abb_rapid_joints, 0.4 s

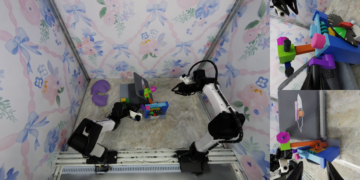R joints -3 96 92 -63 -41 10, 383 -214 251, 33 64 -69, 4 -74 -67, 43. L joints -27 86 27 45 32 78, 307 52 162, 50 -85 -20, -39 -1 -92, 15. Camera -116 85 900, 62 -1 -78, -1 -100 0
T_ROB_R: MoveAbsJ [-3.0,96.2,92.3,-62.5,-40.7,10.4], vmax, fine, tool0;
T_ROB_R: g_MoveTo 42.7;
T_ROB_L: MoveAbsJ [-26.6,85.6,26.5,45.4,32.3,77.8], vmax, fine, tool0;
T_ROB_L: g_MoveTo 15.5;

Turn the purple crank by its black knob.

T_ROB_R: g_MoveTo 43.1;
T_ROB_L: MoveAbsJ [-30.6,89.1,18.0,48.6,30.2,75.8], vmax, fine, tool0;
T_ROB_L: g_MoveTo 0.0;
